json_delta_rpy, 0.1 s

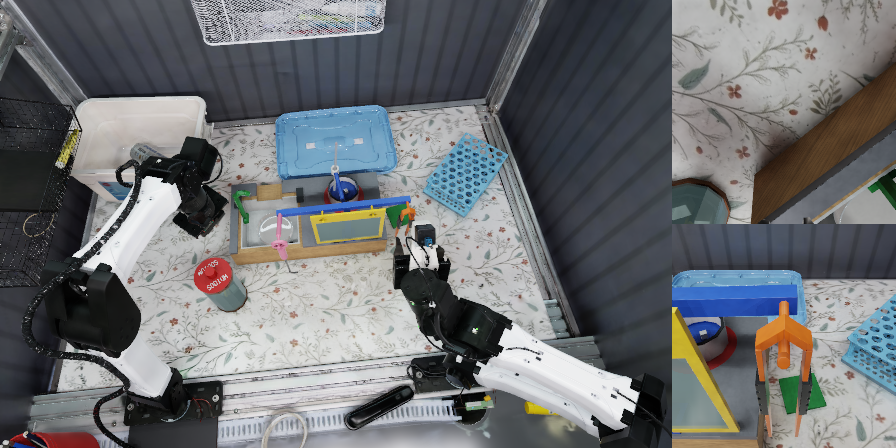R 232 -216 194, 95 -1 -31, 0 -100 1, 50. L 350 206 132, 15 4 -99, 76 -64 9, 13. Camera -91 -49 923, 46 -3 -89, -10 -99 -2

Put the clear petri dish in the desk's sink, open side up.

{"right": {"grip": 0.54}, "left": {"position": {"x": 0.1, "y": 1.4, "z": -0.1}, "rotation": {"roll": 0.0, "pitch": -0.2, "yaw": 0.1}, "grip": 0.13}}
